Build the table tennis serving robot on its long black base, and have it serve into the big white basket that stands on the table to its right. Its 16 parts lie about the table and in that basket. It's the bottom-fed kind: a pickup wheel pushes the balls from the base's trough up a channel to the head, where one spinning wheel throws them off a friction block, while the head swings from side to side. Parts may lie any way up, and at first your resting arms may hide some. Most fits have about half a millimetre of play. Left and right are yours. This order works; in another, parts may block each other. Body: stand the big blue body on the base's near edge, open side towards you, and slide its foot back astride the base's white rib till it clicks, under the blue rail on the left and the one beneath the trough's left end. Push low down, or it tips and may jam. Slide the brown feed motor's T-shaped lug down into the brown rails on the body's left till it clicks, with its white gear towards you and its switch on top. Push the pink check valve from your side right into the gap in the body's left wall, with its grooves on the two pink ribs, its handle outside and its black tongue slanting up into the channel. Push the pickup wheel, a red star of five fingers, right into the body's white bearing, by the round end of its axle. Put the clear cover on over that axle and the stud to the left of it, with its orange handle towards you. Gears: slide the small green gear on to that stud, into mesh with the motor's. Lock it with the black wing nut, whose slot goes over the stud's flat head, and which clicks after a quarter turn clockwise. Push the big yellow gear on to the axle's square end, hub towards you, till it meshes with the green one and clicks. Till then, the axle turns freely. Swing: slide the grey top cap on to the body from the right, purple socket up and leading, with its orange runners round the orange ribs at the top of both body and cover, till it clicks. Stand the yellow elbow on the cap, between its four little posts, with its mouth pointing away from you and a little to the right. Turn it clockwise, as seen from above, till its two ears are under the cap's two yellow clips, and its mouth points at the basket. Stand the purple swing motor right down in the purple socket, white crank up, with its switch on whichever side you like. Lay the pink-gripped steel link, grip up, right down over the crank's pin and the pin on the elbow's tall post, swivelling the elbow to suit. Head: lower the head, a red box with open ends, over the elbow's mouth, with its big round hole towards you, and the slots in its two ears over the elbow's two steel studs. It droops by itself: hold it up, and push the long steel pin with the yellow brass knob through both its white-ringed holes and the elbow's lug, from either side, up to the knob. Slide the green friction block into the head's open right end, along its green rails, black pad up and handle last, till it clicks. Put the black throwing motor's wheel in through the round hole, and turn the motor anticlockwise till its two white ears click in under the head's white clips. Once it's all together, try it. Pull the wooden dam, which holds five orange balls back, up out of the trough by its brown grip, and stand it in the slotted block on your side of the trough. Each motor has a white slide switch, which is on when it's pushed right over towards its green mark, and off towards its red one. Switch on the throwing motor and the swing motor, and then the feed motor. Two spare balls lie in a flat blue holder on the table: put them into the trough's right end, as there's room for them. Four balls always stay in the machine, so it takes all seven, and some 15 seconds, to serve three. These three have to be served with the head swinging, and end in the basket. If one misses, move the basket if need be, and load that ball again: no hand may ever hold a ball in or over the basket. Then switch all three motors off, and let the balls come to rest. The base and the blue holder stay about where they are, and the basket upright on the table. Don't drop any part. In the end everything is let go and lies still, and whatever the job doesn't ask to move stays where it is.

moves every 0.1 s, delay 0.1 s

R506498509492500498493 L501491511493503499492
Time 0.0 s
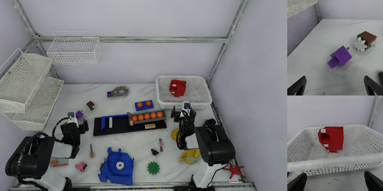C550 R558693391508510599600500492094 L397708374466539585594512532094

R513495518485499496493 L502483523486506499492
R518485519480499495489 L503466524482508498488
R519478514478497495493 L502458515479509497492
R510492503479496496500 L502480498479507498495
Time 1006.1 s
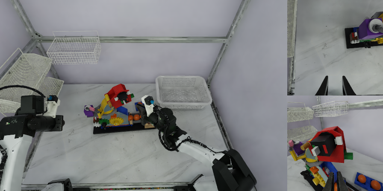C550 R490657368429505570571503571008 L406661341498587550600501502021

R526515525480512495510
R530522527477514494507
R532531524474514493510
R533535520473514493507
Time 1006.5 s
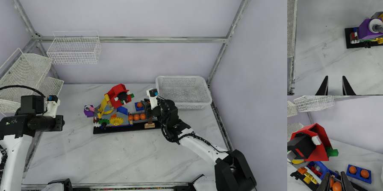C550 R499660378440522577580512559021 L406661341498587550600501502021

R535533515473514494510
R536531512474515494507
R531529512474515494510
R527528513474516494507
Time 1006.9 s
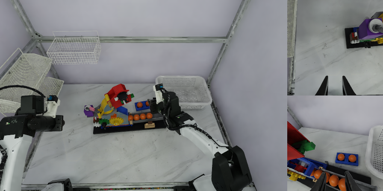C550 R510667385455543578589519541034 L406661341498587550600501502021

R515530519474516494510
R506532524474517494507
R498535526475517493509
R496538524477518492505
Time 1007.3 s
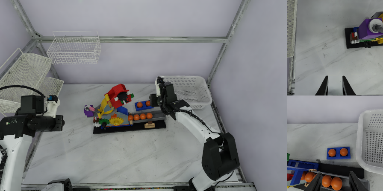C550 R512674397469561573595521522047 L406661341498587550600501502021

R496532512481514492500
R495533508483513491500
R496534509483514490500
R497530509486513491500
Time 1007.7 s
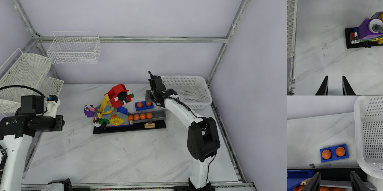C550 R509682404481572566598518508049 L406661341498587550600501502021

R498538506486513489500
R500542501485514488500
R499539502487513488500
R502538500489511489500
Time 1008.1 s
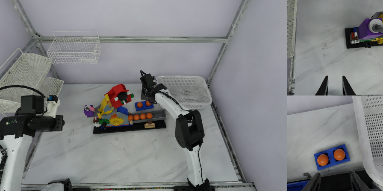C550 R506692411495580560599511495049 L406661341498587550600501502021

R507534495490508490500
R509527495492506492500
R507520496494505494500
R506517497496504494500
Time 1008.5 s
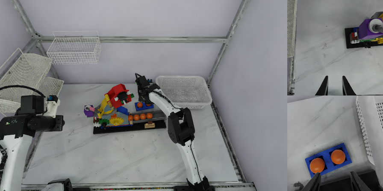C550 R506702413504584554599503487049 L406661341498587550600501502021

R505515497496503495500
R505514496496503495500
R504514496496502495500
R505514496496502495500
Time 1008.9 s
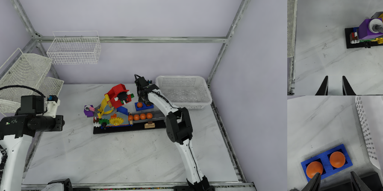C550 R506705414507584553599502485049 L406661341498587550600501502021

R505514496496502495500
R504512495496502495500
R504509494496502496500
R505506493496501496500
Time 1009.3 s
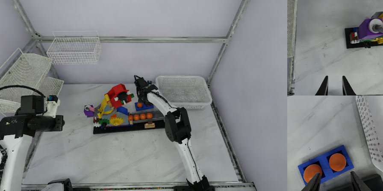C550 R506708415508585553599501484049 L406661341498587550600501502021

R504505492496501496500
R504505492497501496500
R504506493497501496500
R504507493497501496500
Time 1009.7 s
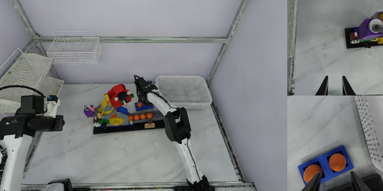C550 R506707415509585553599500483049 L406661341498587550600501502021

R504507492496501496500
R504507492496500496500
R504506492496500496500
R504507492497500496500
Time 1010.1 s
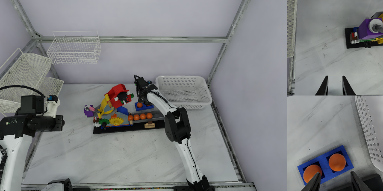C550 R506707415509585553599500483049 L406661341498587550600501502021

R504507492497500496500
R504507492497500496500
R504507492496500496500
R504507492496500496500
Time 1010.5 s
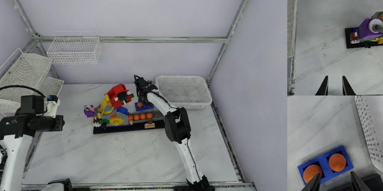C550 R506707415509585553599500483049 L406661341498587550600501502021

R503507493497500496500
R503506493497500497500
R503506493497500497500
R502506493497500497500
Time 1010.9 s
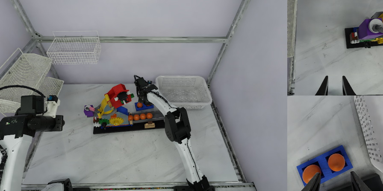C550 R507707415509585552599500483049 L406661341498587550600501502021

R502506493497500497500
R502506493497500497500
R502507493497500497500
R503507493497500497500
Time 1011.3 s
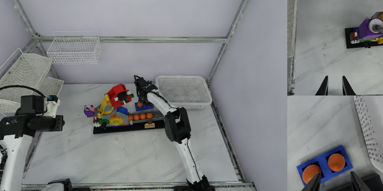C550 R507707415510585552599500483049 L406661341498587550600501502021

R502506493497500497500
R502507493497500497500
R502507493497500497500
R502506494497500498500
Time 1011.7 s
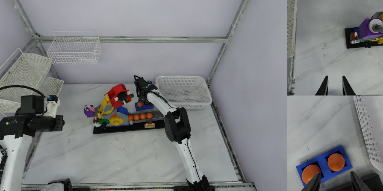C550 R507707415510585552599499483049 L406661341498587550600501502021

R502507494497500498500
R502507493497500498500
R502507493497500498500
R502507493497500498500
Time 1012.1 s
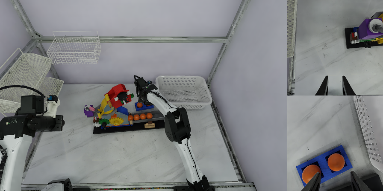C550 R507708414510585552599499483049 L406661341498587550600501502021

R502506494497500498500
R502505494497500498500
R501505495497500498500
R501504495497500498500
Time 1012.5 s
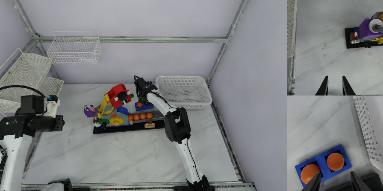C550 R507708414510585552599498483049 L406661341498587550600501502021

R501504496
R500503497
R500505500
R500507502
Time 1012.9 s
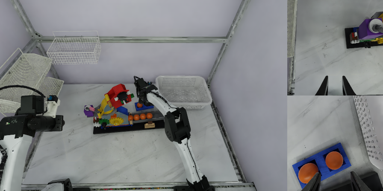C550 R507709413511586550598497483049 L406661341498587550600501502021

R501509503
R501509505501500500500
R501508506
R502508507
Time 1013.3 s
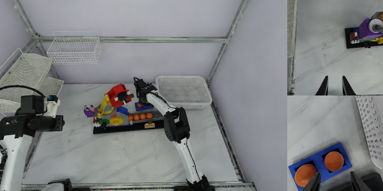C550 R507711414511586550598497483049 L406661341498587550600501502021

R502507505
R502505504
R502506502
R502506501
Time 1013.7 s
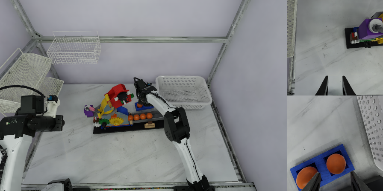C550 R507712415511585551598498483049 L406661341498587550600501502021

R502506501
R502507500
R502506500
R502506500
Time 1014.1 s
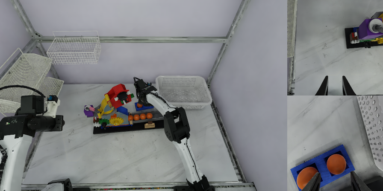C550 R507712415511585551598498483049 L406661341498587550600501502021

R502507500
R503506501
R503506501
R503506501
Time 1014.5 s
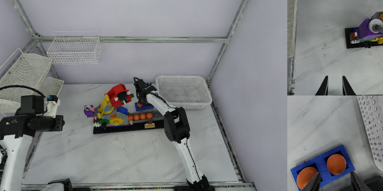C550 R507712415511585551598498483049 L406661341498587550600501502021

R502506500
R502506500
R502506500
R502506501
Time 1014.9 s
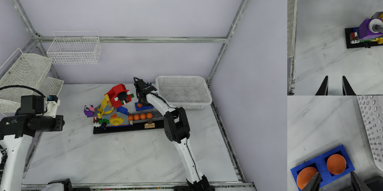C550 R507712415511585551598498483049 L406661341498587550600501502021

R502506500
R502506500
R502504500
R502504501
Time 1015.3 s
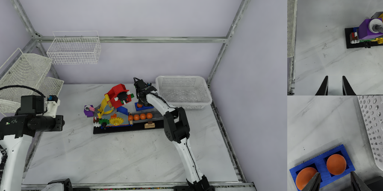C550 R507712415511585551598498483049 L406661341498587550600501502021

R502504500
R502504500
R502504500
R502504500
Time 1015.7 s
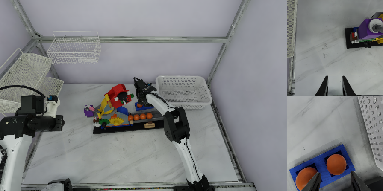C550 R507712415511585551598498483049 L406661341498587550600501502021

R502503500
R501503501
R501502501
R502505503
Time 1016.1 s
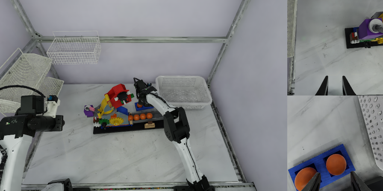C550 R507713414511585551598498483049 L406661341498587550600501502021

R502507505
R502509506
R503509507
R502507507
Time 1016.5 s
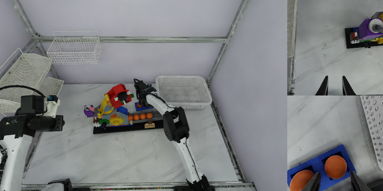C550 R507716415511586550598497483049 L406661341498587550600501502021

R501505508
R500503508
R500501506
R500500505
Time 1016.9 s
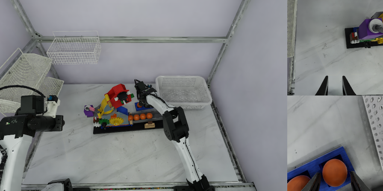C550 R508718416512586550598497483049 L406661341498587550600501502021

R500500505
R500500504
R500499504
R500500504
